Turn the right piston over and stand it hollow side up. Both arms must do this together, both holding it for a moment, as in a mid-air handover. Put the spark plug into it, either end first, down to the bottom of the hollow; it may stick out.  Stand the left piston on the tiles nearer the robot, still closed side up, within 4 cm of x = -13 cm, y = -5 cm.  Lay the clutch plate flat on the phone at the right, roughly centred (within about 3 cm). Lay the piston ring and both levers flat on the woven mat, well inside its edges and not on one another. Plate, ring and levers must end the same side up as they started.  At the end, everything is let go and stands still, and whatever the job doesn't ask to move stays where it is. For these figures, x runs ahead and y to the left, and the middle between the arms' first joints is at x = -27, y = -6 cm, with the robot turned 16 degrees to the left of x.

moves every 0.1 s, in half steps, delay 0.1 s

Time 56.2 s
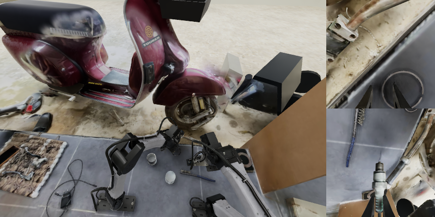C547 R560675320515593534486468594010 L520718361532591526564499424027

R502504496 L492534495494498506500
R502504498 L489542491493498509500
R502504498 L487542491491498509473
R502504498 L487540491491498509473
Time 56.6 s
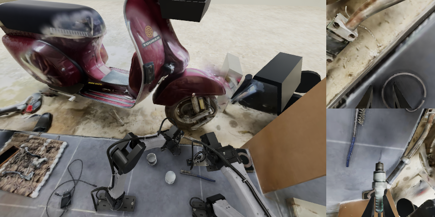C547 R561675320515593534486468594010 L520718362531591528565501424008

R502504498 L489540487490500507492
R502504498 L487538485489500509500
R502504498 L487538485489498509500
R502504498 L487538487491498509500
R502504498 L487536487491498509497
R500504498 L487538487491500509497
R500504498 L487538487489500509497
R500504498 L487538485489500509497
R500504498 L487536487491500509497
R500504498 L487536487491500509497
R500504498 L485538487491500509497
R500504498 L487538487491500509497
R500504498 L487538485491500509497
R500504498 L487538487491500509498
R500504498 L485538485489500509497
R500504498 L485538485491500509498
R500504498 L487538485491500509498
R500504498 L487538485491500509498
L485538485489500509498
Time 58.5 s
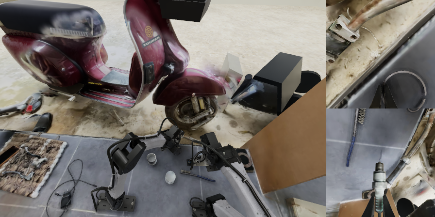C547 R561675320516593534486468594010 L521717362531591528565501424003

L485538485489500509498
L487538487491500509498
L487538487491500509498
L489508491494500502498
L494480494500500498498
L498430500511500487498
L503378508521500479498
L467352512526488474498
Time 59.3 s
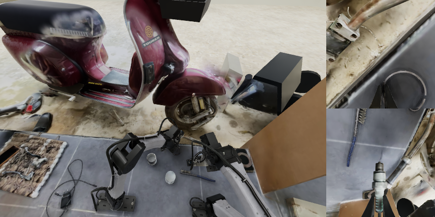C547 R561676320516593534485469594010 L520713361533589530565501424003

L431352515526478474498
L380408506515466483498
L348456506505458490498
L336484501500456496498
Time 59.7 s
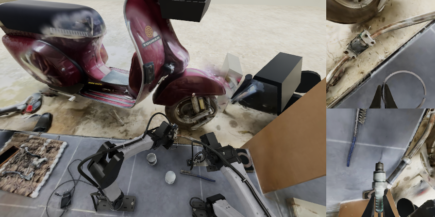C547 R561676320516593534485469594010 L506696362538582543574501433003

L337488497500456496498
R478498505500494498491 L339484495500456496498
R459498511502490496491 L337486493500458496498
R421494523504482494491 L339488491500460496498
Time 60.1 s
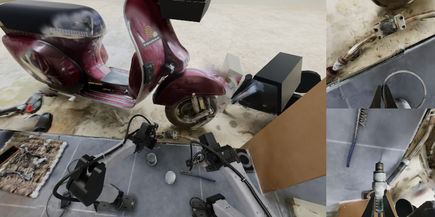C547 R557676320515593533480470593010 L478695361527582551589499454003

R396486535507476491491 L341492488500460496498
R373476546511474491491 L349494484498464496498
R363470553516474493491 L351494484498468496498
R359470555518472493491 L353496484500470496498
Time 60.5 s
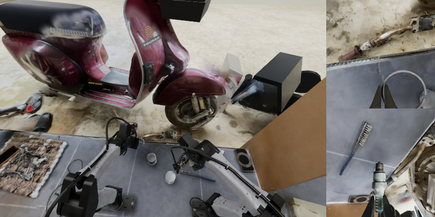C547 R537677324515593535458474587010 L449695360513583554598498480003

R359470555516470493491 L355494484500472496498
R357472554515468491491 L358496481500472496498
R355472554513466491491 L359494483500472496498
R353474554513466491491 L357492489500474496498
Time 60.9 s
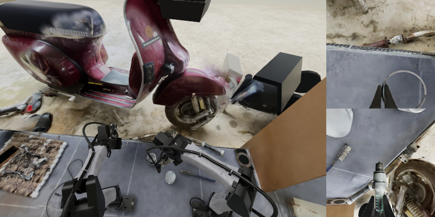C547 R513675331513590541440474576010 L422696357501584554600496505003

R355474554511464491491 L355486496502474498498
R369490547511462487491 L350474504506474500498
R379504542509460485491 L348472504506472502498
R426530529507472480491 L346474504506470502498
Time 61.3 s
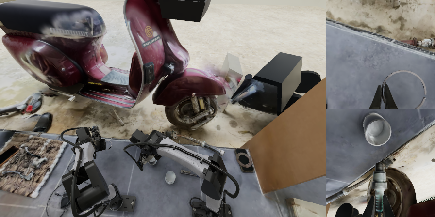C547 R489676338509588547425475562010 L397698354492586550596494526003

R463546520504486476491 L346476502504470502498
R487540515505494480491 L342476500504468502498
R491528515505498486491 L340476499504466502498
R493506513506498494491 L339478495502464500498
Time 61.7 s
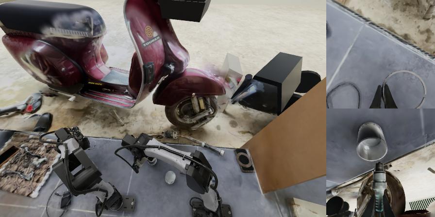C547 R485685339517587546419485557010 L371698354482587547589494545003

R493496513506498498491 L337480493502462500498
R493492511 L333480491502460502498
R493492511 L333480489500458502498
R493492511 L331482485500458502498
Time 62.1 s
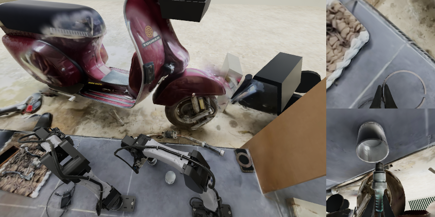C547 R485685340518586547419486557010 L345698353475588541579494561003

R493492511 L331482485500456502498
R493492509 L330490481500456502498
R493492509 L332496481500456504498
R493492511 L368522481494462502498
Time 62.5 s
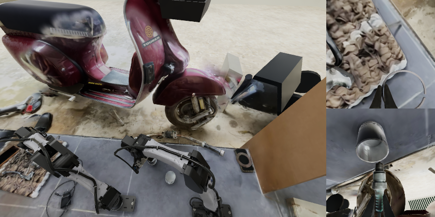C547 R485685340518586547419486557010 L318699352468589533564494577003

R493492509 L402546480490466501498
R493492509 L447552483488476499498
R493492509 L469548486490482501498
R493492509 L485532485494488500498
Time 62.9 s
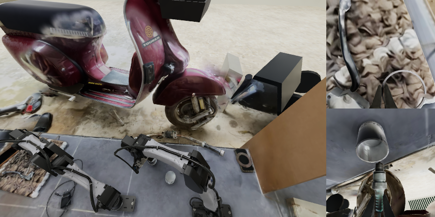C547 R485685340518586547419486557010 L308710350467591524553497584003

R493492509 L487522489496492500498
R493492509 L493528490496496496498
R494494506 L499538490496496494498
R496498504 L499536492496498494498
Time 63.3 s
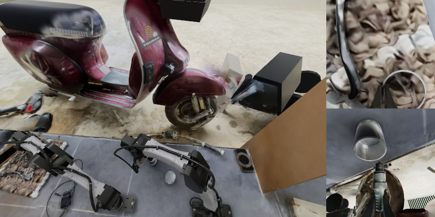C547 R485684340518586549419485556010 L307713349467592522552499586003

L499538492496498494498
L499538492496498494498
L499536492496498494498
L499536492496498494498
L501536492496498494498
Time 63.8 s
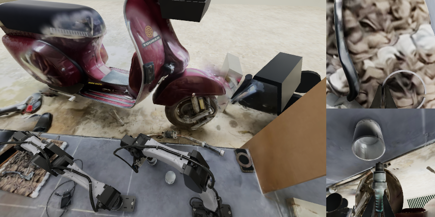C547 R484684341518585549419485556010 L307714349467592522552499586003

L501536492496498494498
L501536490496498494498
L501536490496498494498
L501536490495498492498
L501536490495498492498
R500516496500500498491 L501536492496498494498
R499530490500500494491 L503536490496498494498
R501556488497500488491 L503536490495498492498
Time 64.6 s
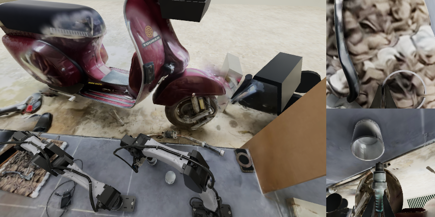C547 R483685341517585550418484556010 L306714349466592522552499586002

R509580485493500480491 L503538490495498492498
R513584489490502477491 L503536490495498492498
R517576491491502479491 L503536490495498492498
R516560493493502484491 L503536490495498492498
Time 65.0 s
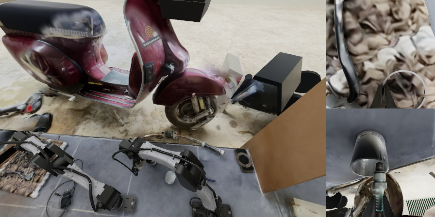C547 R483696340525585546417495555010 L306714350466592522552499586002

R515546491493502486491 L503536490495498492498
R513542491495502488491 L503536490496498494498
R515542491495502488491 L505536490496498494498
R514530493495502490491 L505536490495498492498
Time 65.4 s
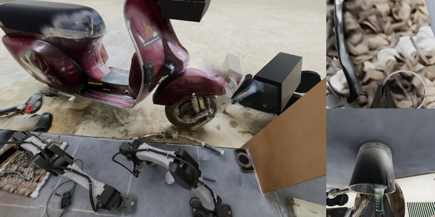C547 R484702340529585544417500555010 L306714350466592522552499586002

R514520493498502494491 L507536487495498492498
R512518493498502494491 L505536490496498494498
R514518493498502494491 L505536488495498492498
R512518493498502494491 L507536487495498492498
R514518493498502494491 L505536490495498492498
R512518493498502494491 L505536488495498492498
R514518493496502494491 L505536490495498492498
R512518493496502494491 L505536490495498492498
R512518493496502494491 L505534490496498494498
R512518493498502494491 L505534490496498494498
R512518493 L507536487495498492498
R512518493498502496491 L507536487495498492498
R512518493496502494491 L507536487495498492498
R513518491496502494491 L507536487495498492498
R512518493496502494491 L507536489495498492498
R512518493496502496491 L507536487495498492498
R512518493496502496491 L505536488495498492498
R511518491496502494491 L507536487495498492498
R513518491496502494491 L505536490496498494498
R512518493496502494491 L507536487495498492498
R512518493496502496491 L507536487495498492498
R512518493496502496491 L507536487495498492498
R511518491496502494491 L507536489495498492498
R513518491496502494491 L507536487495498492498
R513524491496502494491 L507536489495498492498
R513530491495502492491 L507536489495498492498
R515534491493502490491 L507536487495498492498
R515538491493502490491 L507534487495498492498
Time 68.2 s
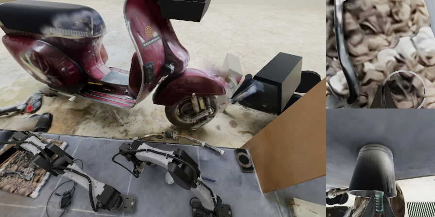C547 R484702340530584545416500555010 L306714350466592522552499586002

R515538491493502490491 L507536487495498492498
R515538491493504490491 L507536487495498492498
R515536491491504491491 L507536487495498492498
R515536491491504493491 L507536487495498492498
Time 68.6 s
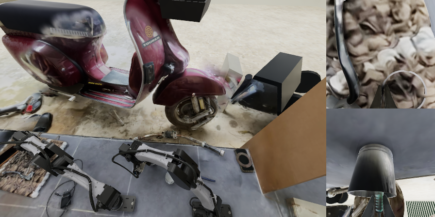C547 R484702340530584545416501554010 L306714350466592522552499586002

R515538491491504493491 L507536487495498492498
R517538491491504493491 L507534489495498492498
R517538491491504493491 L507534489496498494498
R517536491491504493491 L505534490496498494498
R517538491491504493491 L507536487495498492498
R512526493494502494514 L505524492496498494514
R508514495496502496506 L504514494498498496507
R504500498498502500513 L502502498500500498513
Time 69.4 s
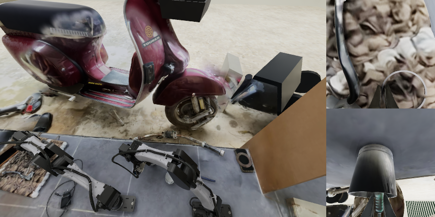C547 R484702340531583546416501554019 L305714349466592521551500586011

R498486500500500504507 L502490502502502500507
R498438500507500518505 L498442504507500508505
R500390498514500529500 L497396508511502515500
R521362481514500531519 L506356504513502521509
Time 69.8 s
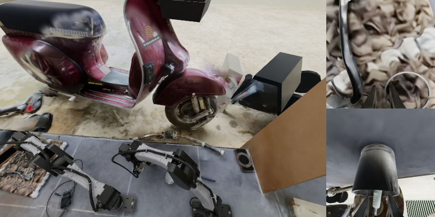C547 R483698340528584547416497554025 L305713349465592520551500586017

R542356463512500525519 L518318497516502527509
R559392450505500514525 L533306490516502527525
R564428444500502504516 L545318483516502523521
R557454450498502500517 L551356479511502517524
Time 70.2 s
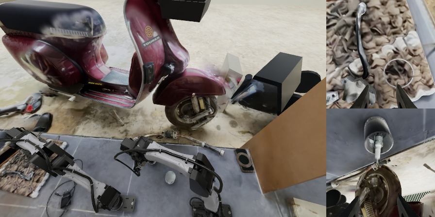C547 R489677335518583552416485553058 L310695346459588523551501586046

R547460459500504502509 L553390478509502511515
R536470470500504504507 L545412483507502510515
R531478478 L537418488507502510508
R525488484 L528424492507502510506
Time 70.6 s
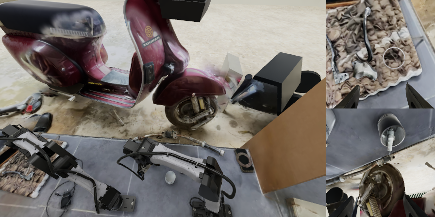C547 R493673331518583552417484553070 L317687343458588524551501586067

R521492487 L522428495507502510500
R519494487 L516436497507502510500
R517492489 L514440499507502510500
R517492489 L512442499507502510500
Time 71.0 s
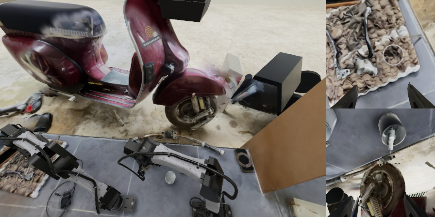C547 R493673331518583552417484553070 L318686342458588524550501586069

R517492489 L512440499509502509500
R517492489 L512440499509502509500
R517492489 L510440501509502509500
R517492489 L510438501509502511500
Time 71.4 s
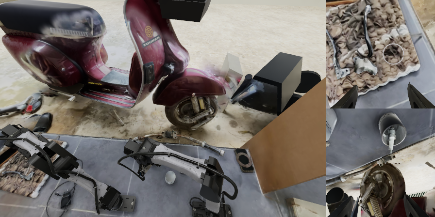C547 R494673331518583552417485553070 L318686342459588524550501586069

R517492489 L508436501509502511500
R513492491 L508436501509502511500
R508496493 L508436501509502511500
R504502496 L508436501509502511500
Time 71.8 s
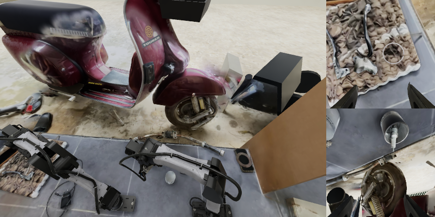C547 R496671330517583553417483554070 L318686342459588523550501586069

R502504496 L508436501509502511500
L508436501509502511500
L506436502509502511500
L506440502507502512500
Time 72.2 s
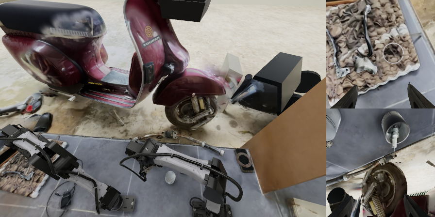C547 R496672329518583552417484554070 L319684342458587525551500586069

L504458502507502508500
L502476502
L502482502
L502482502
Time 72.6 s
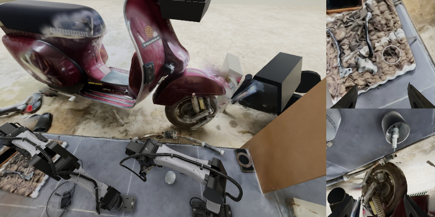C547 R496672329518583552417484554070 L319681342456586526551500586069

L502482502
L502482502
L502482502
L500482500
L500484500
L500488500
L500494500
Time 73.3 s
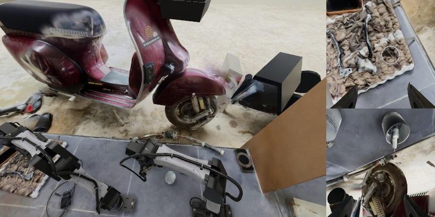C547 R496672329518584552417484554070 L319679342455585527551499586069

L498494500
L498494500
L498494500
L498494500
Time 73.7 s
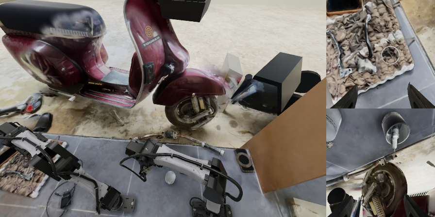C547 R496672329518584552417484554070 L319679342455585527551499586069

L498494500
L498494500
L498496500
L498494500
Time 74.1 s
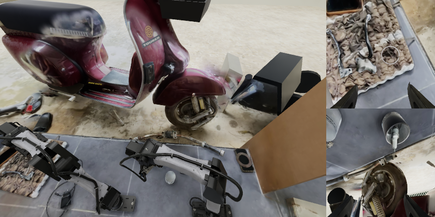C547 R496672329518584552417484554070 L319679342455585527551499586069

L498496500
L498494500
L498494500
L498494500
